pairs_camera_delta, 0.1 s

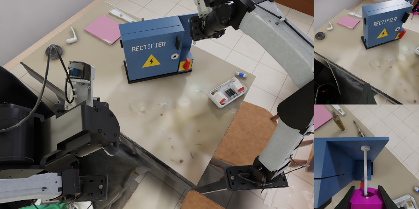R 138 -249 649, -17 -14 98, 97 -20 14, 36. L -141 -7 444, 7 -45 89, 99 10 -3, 0. Camera 693, 2 -47 -88

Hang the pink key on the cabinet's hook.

R: position x=-3 y=-4 z=+5 rotation rx=-0.3 ry=-0.3 rz=-0.3 grip=-14 | L: position x=+0 y=+0 z=+0
